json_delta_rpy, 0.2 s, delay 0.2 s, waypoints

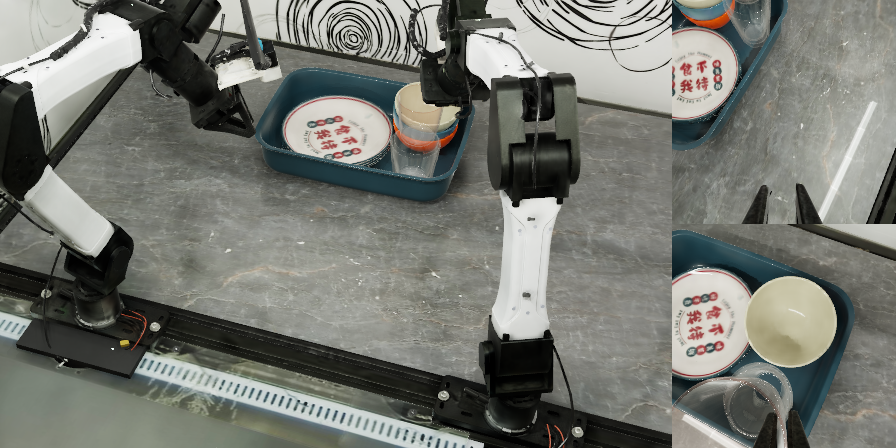R 440 -92 186, 51 30 -81, 42 -90 -7, 6. L 236 158 220, 29 -52 -80, -88 -48 0, 18. Camera -765 -302 1089, 68 22 -70, 31 -95 0

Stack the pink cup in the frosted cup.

{"right": {"position": {"x": 2.7, "y": 2.1, "z": -39.4}, "rotation": {"roll": 0.4, "pitch": 0.1, "yaw": 0.5}, "grip": 0.01}, "left": {"position": {"x": 0.1, "y": -0.1, "z": 0.0}, "rotation": {"roll": 0.4, "pitch": 0.1, "yaw": -0.1}}}
